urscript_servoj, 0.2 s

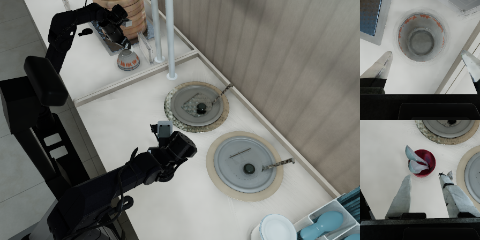R joints 6 81 -64 29 33 -39, 306 -217 209, 44 59 -68, 81 -59 1, 40. L joints 11 125 -121 57 2 -8, 471 420 120, 35 12 -93, 32 -95 -1, 101. Camera 113 -559 920, 33 47 -82, 81 -59 -1
servoj([0.1014, 1.4166, -1.1190, 0.5086, 0.5760, -0.6792]) # right
rq_move(153) # right
servoj([0.1954, 2.1746, -2.1053, 0.9890, 0.0273, -0.1445]) # left
rq_move(0) # left

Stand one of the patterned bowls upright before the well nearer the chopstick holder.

servoj([0.1036, 1.4386, -1.1389, 0.5169, 0.5992, -0.6960]) # right
rq_move(154) # right
servoj([0.2068, 2.2005, -2.1176, 0.9857, 0.0181, -0.1529]) # left
